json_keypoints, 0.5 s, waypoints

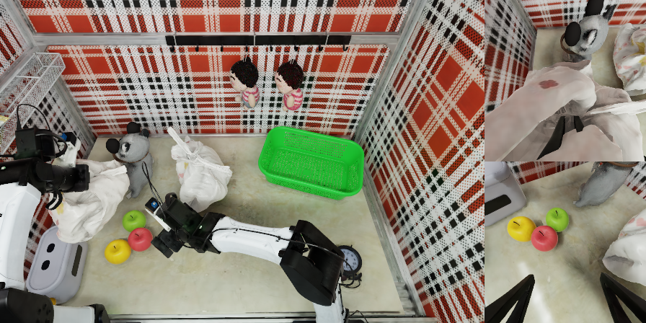R 259 143 129, 42 56 -71, 83 -55 5, 92. L 335 364 267, 56 4 -83, 7 -100 0, 15. Camera -121 -64 889, 64 -1 -77, -1 -100 0
{"right": {"points": [208.5, 75.9, 214.5, 212.0, 174.3, 126.0, 305.3, 112.6, 131.9]}, "left": {"points": [267.9, 359.1, 367.0, 335.9, 346.1, 267.4, 333.5, 381.4, 267.4]}}

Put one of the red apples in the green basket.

{"right": {"points": [205.1, 111.1, 203.1, 191.4, 202.6, 108.4, 290.7, 150.8, 110.2]}, "left": {"points": [267.5, 394.7, 385.2, 334.5, 385.3, 285.6, 334.3, 405.3, 285.5]}}
